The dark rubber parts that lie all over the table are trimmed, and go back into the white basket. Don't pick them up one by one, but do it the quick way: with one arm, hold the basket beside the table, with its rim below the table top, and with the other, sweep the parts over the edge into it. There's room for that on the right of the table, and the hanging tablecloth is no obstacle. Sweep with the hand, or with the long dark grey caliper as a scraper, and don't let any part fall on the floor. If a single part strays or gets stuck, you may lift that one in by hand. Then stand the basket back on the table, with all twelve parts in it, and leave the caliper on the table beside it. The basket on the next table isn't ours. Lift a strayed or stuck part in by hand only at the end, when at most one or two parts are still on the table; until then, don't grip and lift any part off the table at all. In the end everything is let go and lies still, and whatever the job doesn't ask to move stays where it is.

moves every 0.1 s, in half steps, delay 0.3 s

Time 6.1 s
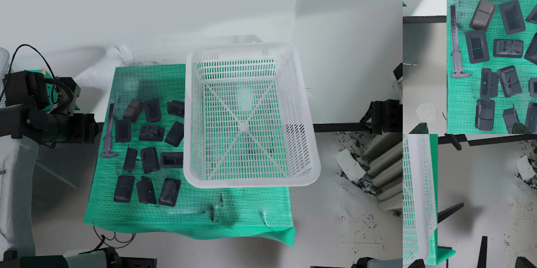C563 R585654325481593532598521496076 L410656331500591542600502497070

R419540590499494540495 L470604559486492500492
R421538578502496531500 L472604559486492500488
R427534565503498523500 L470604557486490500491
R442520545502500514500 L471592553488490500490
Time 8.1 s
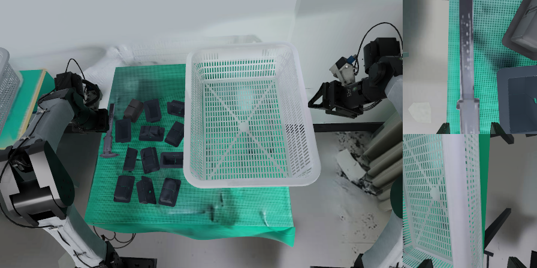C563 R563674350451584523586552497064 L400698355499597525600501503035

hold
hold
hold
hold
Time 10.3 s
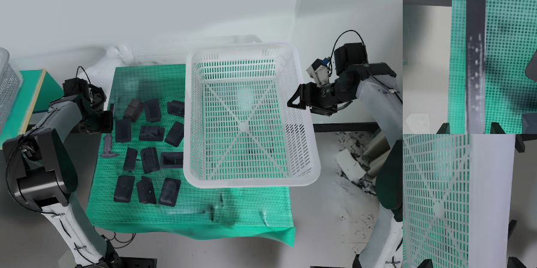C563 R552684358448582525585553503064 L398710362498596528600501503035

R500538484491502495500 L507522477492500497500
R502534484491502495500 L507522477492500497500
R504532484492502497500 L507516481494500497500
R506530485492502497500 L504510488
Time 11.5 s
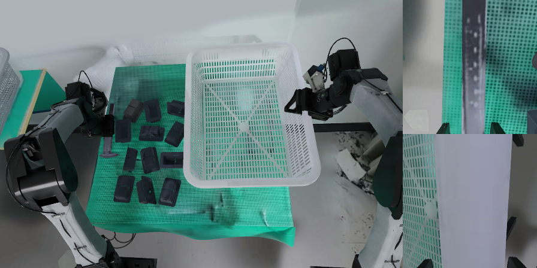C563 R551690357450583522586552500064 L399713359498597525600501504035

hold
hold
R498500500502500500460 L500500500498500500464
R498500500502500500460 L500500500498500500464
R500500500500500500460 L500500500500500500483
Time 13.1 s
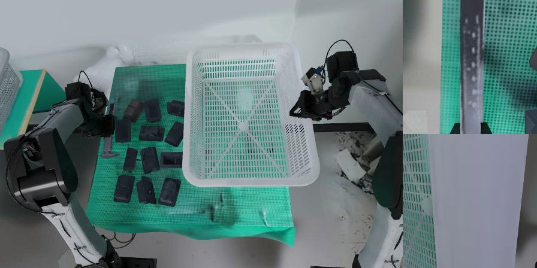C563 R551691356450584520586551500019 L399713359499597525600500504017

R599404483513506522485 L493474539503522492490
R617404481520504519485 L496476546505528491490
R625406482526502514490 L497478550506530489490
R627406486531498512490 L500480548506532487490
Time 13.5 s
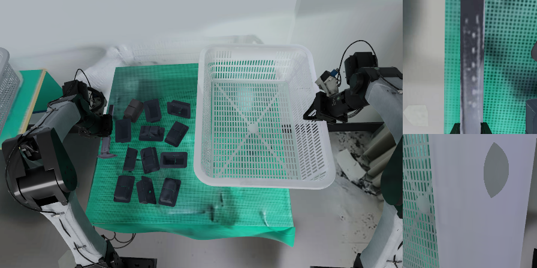C563 R562690351448584515584553494017 L398711358502598521600498502017

R624408492535494511490 L500480548506532487490
R622418496537490509490 L502482547506532487490
R624442496535490509490 L502482545508532487490
R624460490531492508490 L502482545508532487490
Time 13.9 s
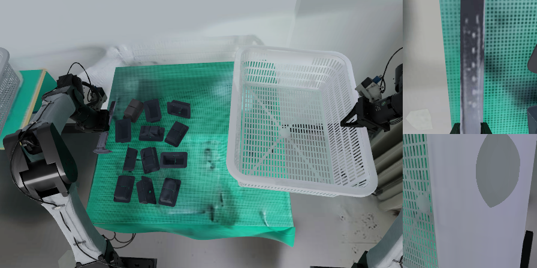C563 R586686342448584513583553485017 L397711362509598517599492491017

R622474490530492504490 L503482541508530487490
R622480490528494502490 L503484541508528489490
R606504494527494495490 L503484535509524491490
R591528496525494491490 L504484529509520493490
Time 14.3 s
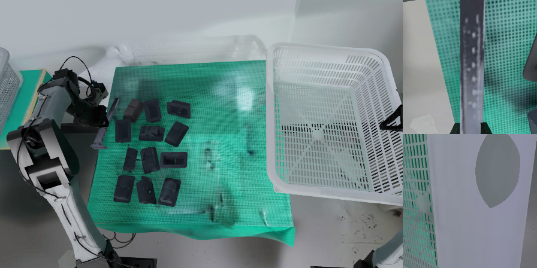C563 R609683336448584516583554488017 L396711366517598514597486480017

R564554500522494489490 L505482523509514495490
R543574498517496492490 L503482521509510495490
R517588494512498498490 L504482519509508495490
R505590495510500503490 L502482518508506497490
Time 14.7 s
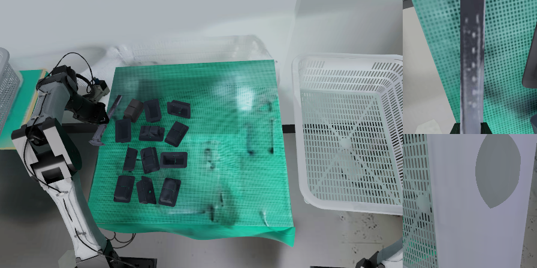C563 R629690333454587520588548492017 L396711369522597512594482471017

R496584499509500505490 L502482516508506497490
R492578503509502507490 L502484514506504497490
R489566505509502509490 L503490508
R489554507511504510490 L501496504
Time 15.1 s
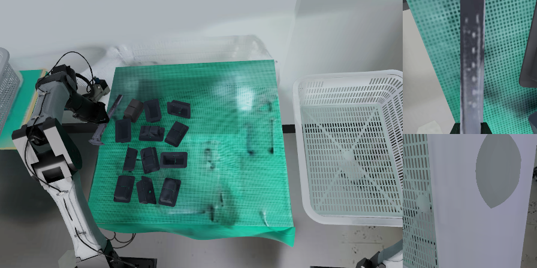C563 R635709331462590520592539496017 L396710370523597512593482469017

R489532509511504510490
R489514511511504511490
R488494513513504512490
R490484517513504512490
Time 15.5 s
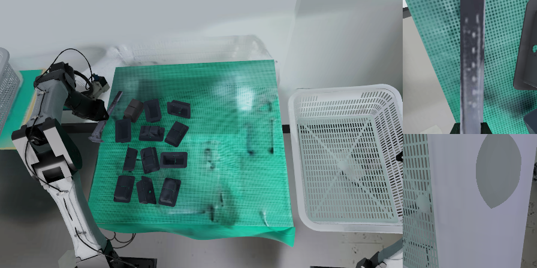C563 R635725330465592519593537496017 L396708371524596515593481467017

R490480517513504512490
R490478517513504512490
R490478517513504512490
R490478517513504512490
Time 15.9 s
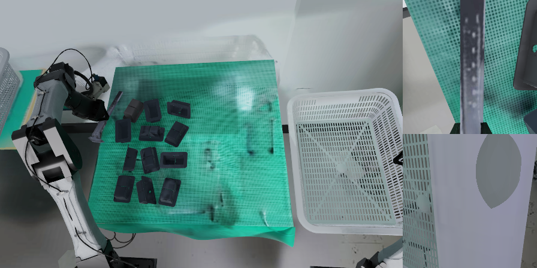C563 R635728329465592519593536496017 L396709371525596514593481467017

R490478517513504512490
R490480515513502512490
R494482513511502510490
R497484510509502505490
R501488508506502503490
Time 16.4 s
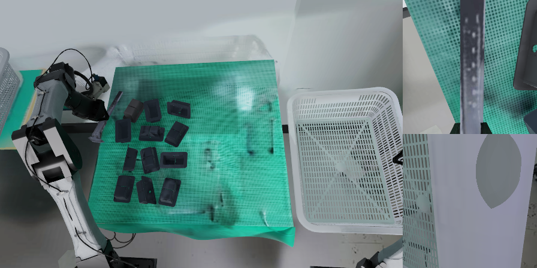C563 R634727330463591520592538496017 L396709371525596514593481467017

R501490506
R503490504
R505492505
R505492505
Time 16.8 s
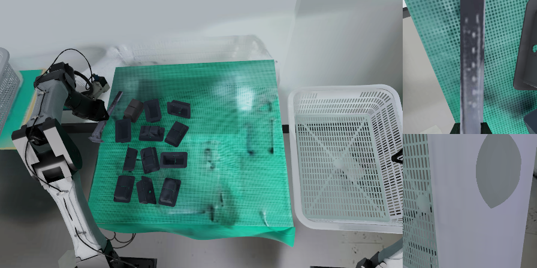C563 R633726331460589523591542496017 L396709371525596514593481467017

R505492505
R505492505
R505492505
R505494505
R504494503
R504496503
hold
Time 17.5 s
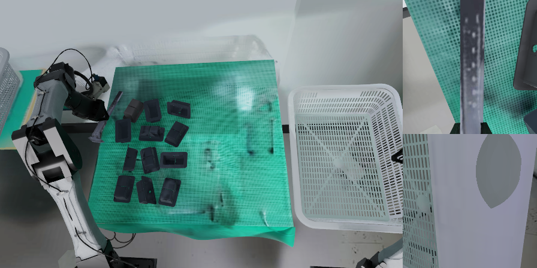C563 R633726331460588524591542497017 L396709371525596514593481467017

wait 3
R500506500 L502504500
R500512500498498500490 L504506501
R498532502496496501490 L524508505
R497552504494494503490 L543508510
R490576503489494507490 L575508514
R476598495485492510490 L609504518498498498490
R459594489485492510490 L625498518
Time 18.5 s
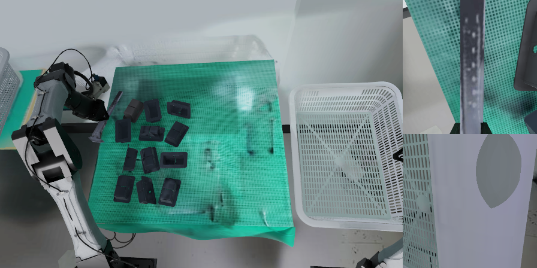C563 R635725333461589525591541497017 L397709371524596515593481468017

R449580491487492506490 L625490518500494498490
R438560496491494505490 L619484512500492498490
R423556488489496509490 L622482506500490498490
R425548476487498510490 L633480501501492496490
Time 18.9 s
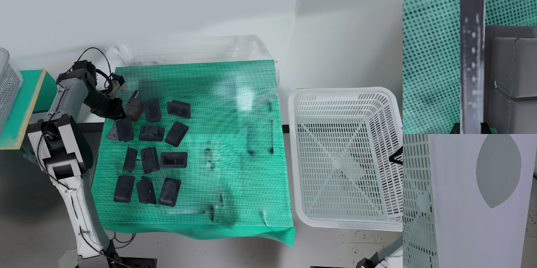C563 R635733334460589522591542497017 L412712374525596513592481466018

R440534480489500509490 L642480497501494494490
R462522485493500507490 L642482491501494492490
R473514488495500505490 L643480487499492490490
R477512489 L646482481500492488490
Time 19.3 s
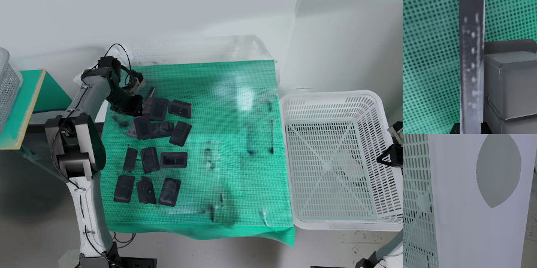C563 R627739334459589520591543499017 L428712376523597513593483469018

R477512489 L646480477500492488490
R477512489496500503490 L645480473500494488490
R477512489496500503490 L645480469498494488490
R479508491496498503490 L646480465498494486490
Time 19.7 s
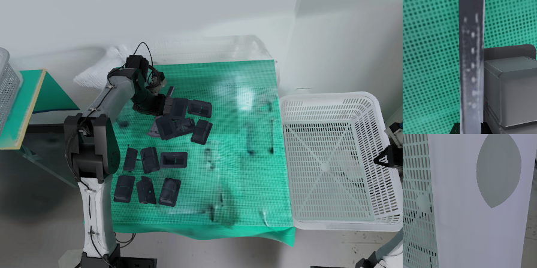C563 R626740334458589519590543498017 L447712375522596514594483471018

R488502496 L644480467498492486490
R494500499 L636480465500490486490
L631482467500490488490
L628482464500490488490
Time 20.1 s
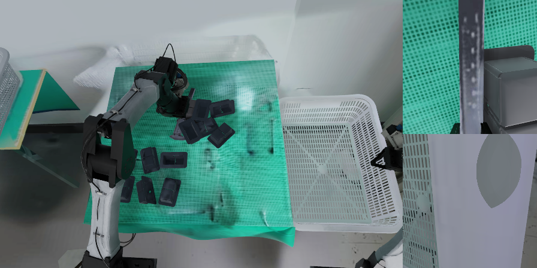C563 R624741333457589518590544497017 L467712371524596514594480472018

L626484464498490488490
L625484468500490486490
L623484472500490486490
L619484471502490486490
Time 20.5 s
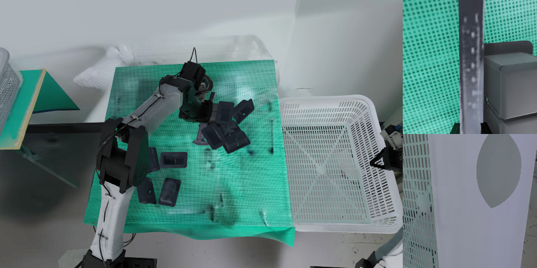C563 R623741333457588517590544497017 L485712365527595513594477475018

L615484471502490486490
L611484472500490486490
L606484474500490486490
L602486473500490486490
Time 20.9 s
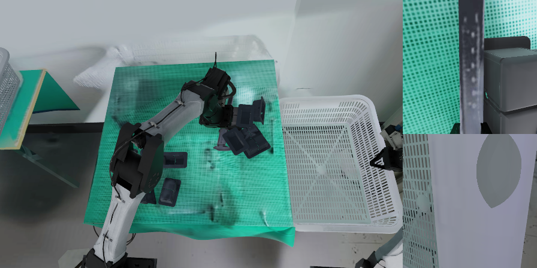C563 R623741333457588517590544497017 L502712360530594513594473478017

L599486469500492486490
L599486469502492486490
L597486468502492486490
L595484468502494486490
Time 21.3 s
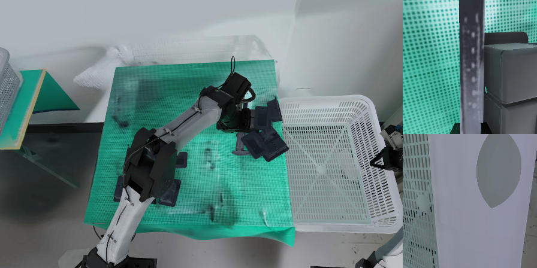C563 R623741333457588517590544497017 L515712356533593514594469482017

L593486468500494486490
L591486470500492486490
L589486467500492484490
L587486465498492482490
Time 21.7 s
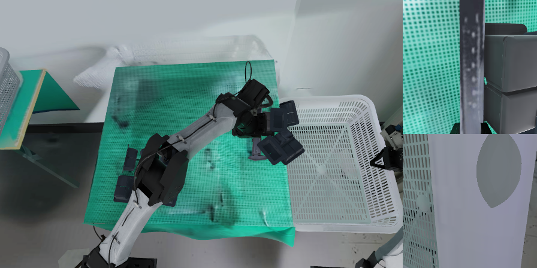C563 R623741333457589517590544497017 L527712351537592515593465485018

L587486465499492480490
L581486468499492480490
R496496503503502504490 L575488468496494481490
R496496503503502504490 L542470471497496490490
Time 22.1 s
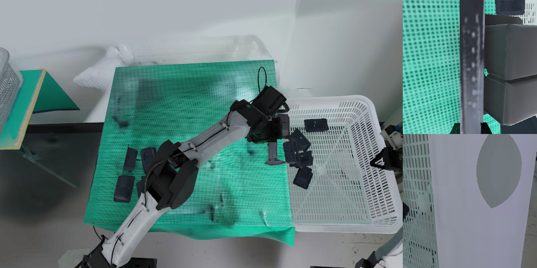C563 R624742332458589516590543497017 L539711346542589516591459487017

R496496503 L513454476498496498490
R499496504 L476418483503498508490
R500496502 L453380488508498515490
L456370494512500514490
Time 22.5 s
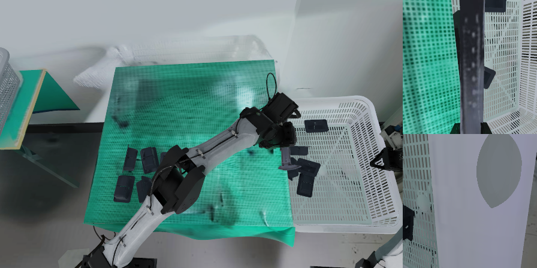C563 R623742332458589516590543497017 L546711342546587515589455490017

L478372511520500503490
L498394516521502495490
L504416515519502492490
L506430513515502492490
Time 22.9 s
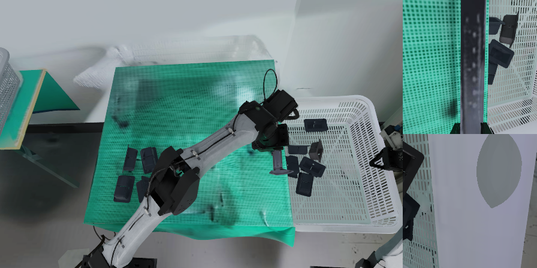C563 R623741332457589517590544497017 L538705337534593510594466493017

L507434509513502492490
L507434509513502492490
L507434511513500492490
L509438509513500492490
